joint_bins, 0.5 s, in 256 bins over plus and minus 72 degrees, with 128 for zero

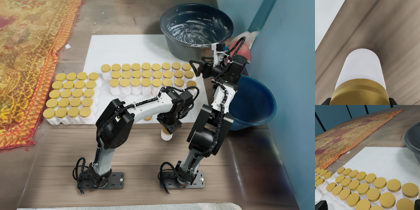R joints -29 95 73 7 -70 5, 445 -250 311, 76 65 -9, 60 -74 -32, 88. L joints -54 113 91 -68 0 -1, 221 -122 84, 0 0 -100, -80 -60 0, 54. Camera -182 -46 891, 55 -3 -83, -1 -100 3

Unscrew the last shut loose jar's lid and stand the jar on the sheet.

128 128 128 128 128 128 240 129 127 136 114 132 128 37
